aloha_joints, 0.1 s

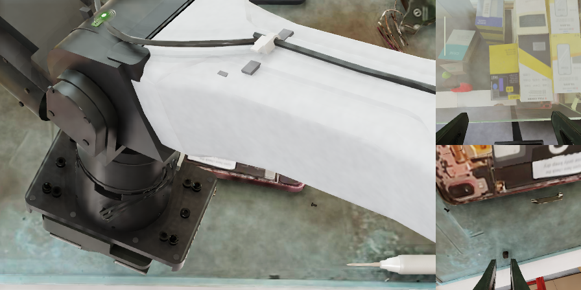R joints 46 117 83 -56 -1 71, 262 -40 24, -1 1 -100, -42 -91 0, 18. L joints 12 76 98 -84 7 11, 275 347 305, 47 -2 -88, -2 -100 1, 92. Camera 2 -4 700, 44 -15 -89, -7 -99 13
[0.204, 1.333, 1.707, -1.461, 0.115, 0.195, 1.00, 0.796, 2.042, 1.455, -0.986, -0.009, 1.232, 0.19]

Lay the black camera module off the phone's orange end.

[0.204, 1.333, 1.707, -1.461, 0.115, 0.195, 1.00, 0.797, 2.090, 1.454, -0.984, -0.003, 1.233, 0.19]
